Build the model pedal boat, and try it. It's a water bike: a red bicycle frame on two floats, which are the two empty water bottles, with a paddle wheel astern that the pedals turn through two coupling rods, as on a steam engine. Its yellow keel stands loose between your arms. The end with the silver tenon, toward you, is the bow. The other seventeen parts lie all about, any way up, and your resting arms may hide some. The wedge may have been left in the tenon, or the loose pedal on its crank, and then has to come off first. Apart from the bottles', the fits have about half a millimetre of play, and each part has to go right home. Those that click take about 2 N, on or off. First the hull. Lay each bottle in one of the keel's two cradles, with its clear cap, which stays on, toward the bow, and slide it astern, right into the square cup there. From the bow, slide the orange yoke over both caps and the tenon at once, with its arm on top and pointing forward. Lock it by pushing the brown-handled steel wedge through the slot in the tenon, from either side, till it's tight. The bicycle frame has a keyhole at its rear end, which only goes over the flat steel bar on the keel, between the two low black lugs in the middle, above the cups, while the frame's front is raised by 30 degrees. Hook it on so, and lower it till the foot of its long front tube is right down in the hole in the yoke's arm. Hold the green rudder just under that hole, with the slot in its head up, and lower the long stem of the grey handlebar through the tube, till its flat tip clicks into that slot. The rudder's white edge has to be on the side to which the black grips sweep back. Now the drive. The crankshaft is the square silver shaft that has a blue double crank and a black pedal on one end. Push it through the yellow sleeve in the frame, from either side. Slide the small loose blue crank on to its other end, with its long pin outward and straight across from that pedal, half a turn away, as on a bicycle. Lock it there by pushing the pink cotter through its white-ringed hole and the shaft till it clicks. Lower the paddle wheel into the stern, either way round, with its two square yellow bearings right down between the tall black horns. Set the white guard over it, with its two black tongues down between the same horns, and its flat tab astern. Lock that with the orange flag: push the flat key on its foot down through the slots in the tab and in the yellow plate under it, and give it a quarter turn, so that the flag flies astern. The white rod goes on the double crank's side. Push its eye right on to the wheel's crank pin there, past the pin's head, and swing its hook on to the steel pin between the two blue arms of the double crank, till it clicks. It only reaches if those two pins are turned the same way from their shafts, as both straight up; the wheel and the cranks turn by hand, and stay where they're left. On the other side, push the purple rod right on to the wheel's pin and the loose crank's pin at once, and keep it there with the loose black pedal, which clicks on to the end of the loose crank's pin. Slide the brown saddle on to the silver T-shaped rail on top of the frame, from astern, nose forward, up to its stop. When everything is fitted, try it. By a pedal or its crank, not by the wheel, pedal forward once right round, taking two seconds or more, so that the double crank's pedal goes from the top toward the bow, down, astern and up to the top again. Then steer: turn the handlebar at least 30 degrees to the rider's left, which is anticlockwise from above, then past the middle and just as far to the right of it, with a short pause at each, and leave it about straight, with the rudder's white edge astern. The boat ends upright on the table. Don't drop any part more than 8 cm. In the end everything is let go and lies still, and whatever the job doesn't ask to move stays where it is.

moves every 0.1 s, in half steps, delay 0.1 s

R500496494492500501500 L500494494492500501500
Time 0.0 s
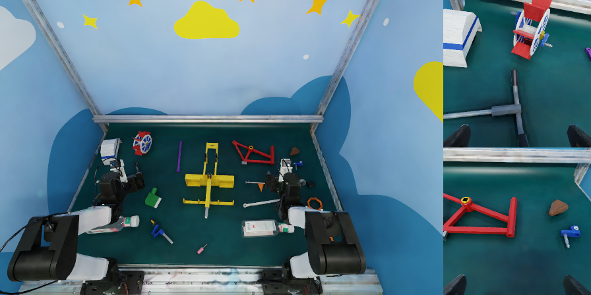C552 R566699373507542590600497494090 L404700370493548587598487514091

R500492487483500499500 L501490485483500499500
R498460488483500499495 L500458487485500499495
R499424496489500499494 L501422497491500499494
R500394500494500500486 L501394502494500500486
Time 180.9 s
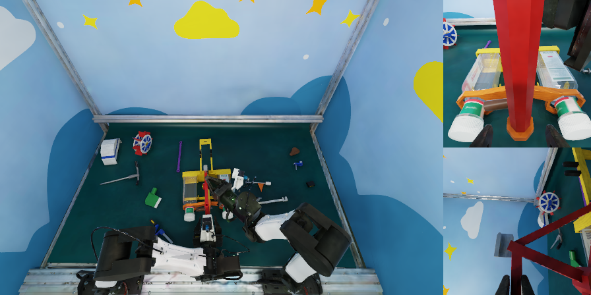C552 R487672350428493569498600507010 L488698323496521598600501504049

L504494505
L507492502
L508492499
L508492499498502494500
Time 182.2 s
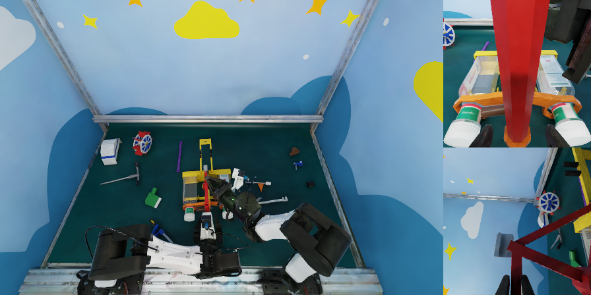C552 R487672350428493569498600507010 L489697324497521598600499503049

hold
hold
hold
L500500500500500500463
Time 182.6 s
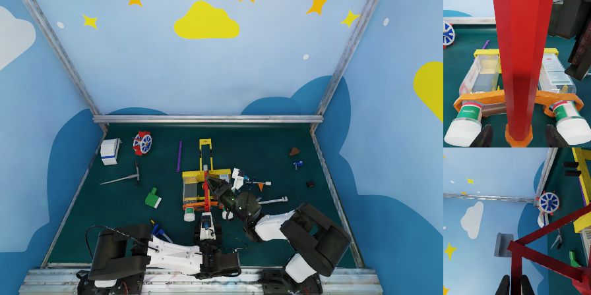C552 R487672350428493569498600507010 L489698324497522598600499503049

L500500500500500500463
L500500500500500500480
L500500500500500500490
L500500500500500500490
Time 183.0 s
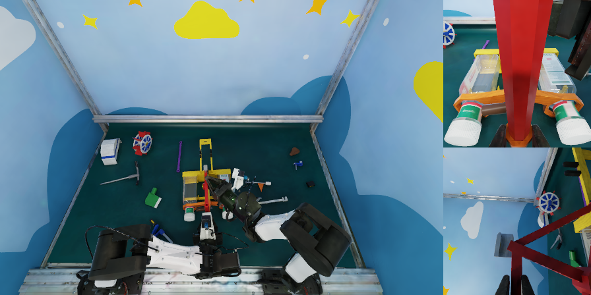C552 R487672350428493569498600507010 L489698324497522598600499503023

L500500500500500500490
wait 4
R499502503 L499500498
L499500498
R497502503 L501498496
R497502505 L500498494
R498504507 L500498494
R498504507 L498498494
R498504507 L498498494
R499504504 L498498494
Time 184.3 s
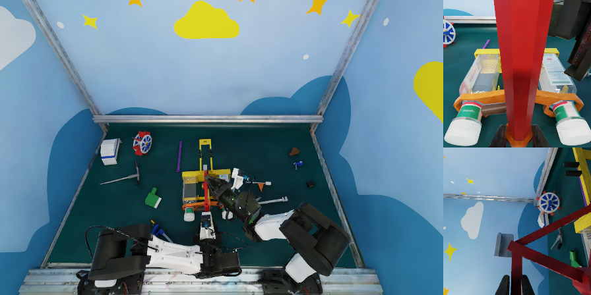C552 R487672350428493569498600507010 L488697324496523597600499504023

R499504504 L500498494
R499504504 L500500494
R501504504 L500500494
R501504504 L500500494
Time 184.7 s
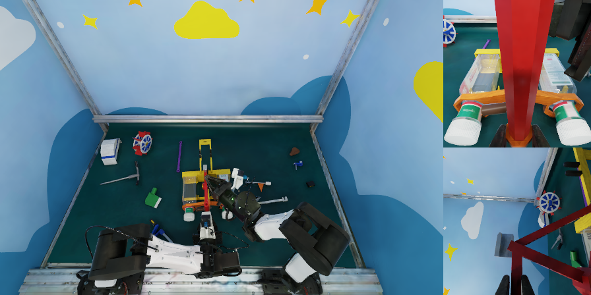C552 R486672350428493569497600507010 L488697324496523597600498504023

R501504504 L500500494
R501504504 L500498494
R501504504 L500500494
R501504504 L500500494
R501504504 L500500494
R501504504 L500500494
R501504504 L500500494
R500506506 L500498494
R501506508 L501498491
R501506508 L501498489
R501508510 L501498489
R502508512 L502498487
R502510512 L502498487
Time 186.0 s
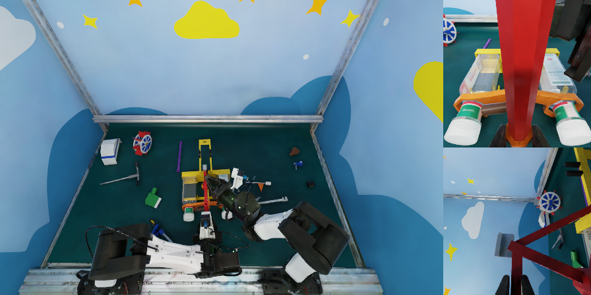C552 R486672351428493569497600507010 L488697324496523597600498505023

R502510512 L504498486
R504510513 L504498486
R504510513 L504498486
R504510513 L505498488
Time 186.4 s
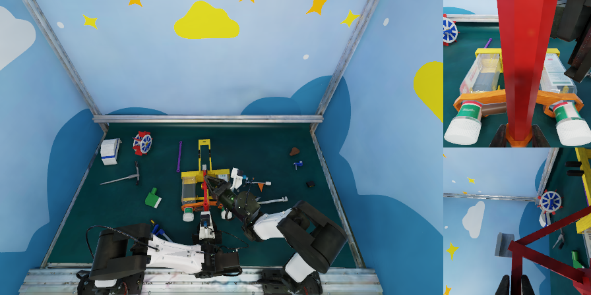C552 R486672351428492569496600508010 L488697324495524597600498506023

R504510513 L505498488
R504510513 L505498488
R504510513 L506498487
R504510513 L505498488
R504510513 L505498488
R504510513 L506498487
R504510513 L506498487
R504510513 L506498487
R504510513 L506498487
R504508513501502496491 L506498485
R504508513503502497491 L506498485
R504508513505502496491 L506496485
R504506513507502496491 L506496485
R504506513507502496491 L506496485
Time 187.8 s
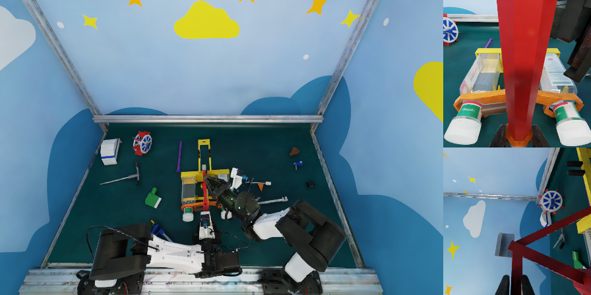C552 R485672351427491568496600508010 L487697324495524597600498506023

R504504511507502496491 L508496485503504503490
R504504513507504496491 L508496485503504503490
R506504513506504494491 L508496485503504503490
R506506513506504494491 L508494485505504503490
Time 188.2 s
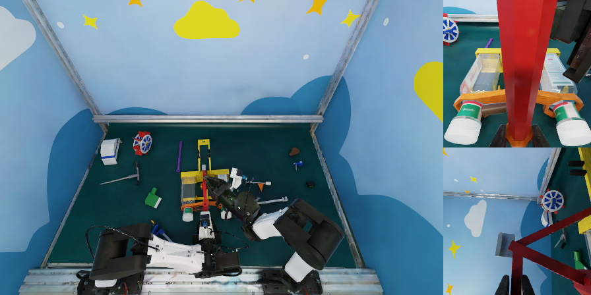C552 R485671351427490568495599509011 L487697324494524597600498506023

R506506513506504494491 L508496485505504503490
R506506513506504494491 L508496485503504503490
R506504513506504494491 L508496485503504503490
R506506513506504494491 L508496485503504503490
